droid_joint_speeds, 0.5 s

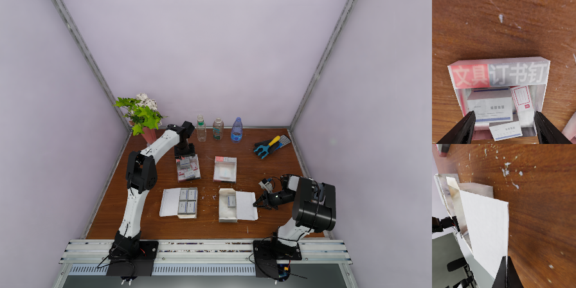R joints -17 94 38 -56 -47 -27, 187 -241 51, -1 76 -65, -1 -65 -76, 1. L joints -23 135 121 -69 -1 -32, 451 122 80, 12 -3 -99, 16 -99 5, 63. Camera -120 -47 889, 64 0 -77, 0 -100 0

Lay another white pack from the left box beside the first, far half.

[0.00, 0.00, 0.00, 0.00, 0.00, 0.00, 1.00, 0.00, 0.02, 0.02, 0.00, -0.02, -0.03, 0.29]
